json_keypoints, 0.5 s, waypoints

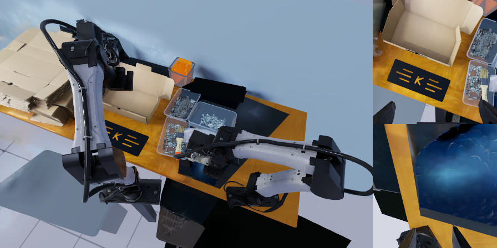R 71 -72 86, 2 -1 -100, 93 -37 3, 37. L 275 275 306, 46 -1 -89, 2 -100 2, 92. Camera -195 40 836, 53 -1 -85, 3 -100 3
{"right": {"points": [68.6, -70.5, 205.6, 44.9, -61.7, 84.9, 97.8, -82.6, 86.4]}, "left": {"points": [220.1, 276.3, 412.6, 276.1, 219.4, 307.0, 273.9, 331.2, 304.8]}}

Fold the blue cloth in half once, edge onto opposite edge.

{"right": {"points": [60.4, -60.9, 195.8, 34.2, -53.7, 75.6, 86.7, -72.9, 76.0]}}
